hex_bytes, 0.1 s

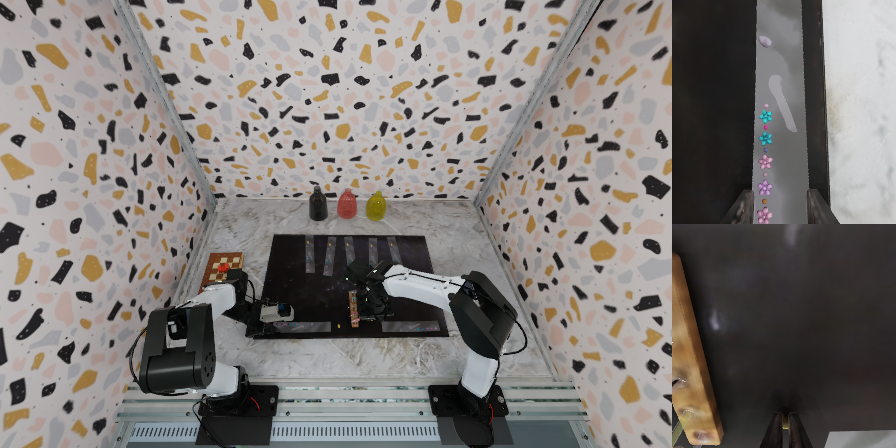R 122 854 345, 1 100 -1, 100 -1 7, 6. L -170 854 313, 57 82 0, 3 -2 -100, 30. Camera 878, 1 76 65, 100 -1 0

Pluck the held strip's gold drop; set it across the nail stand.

800800800800800800FC8800800800800800800C86
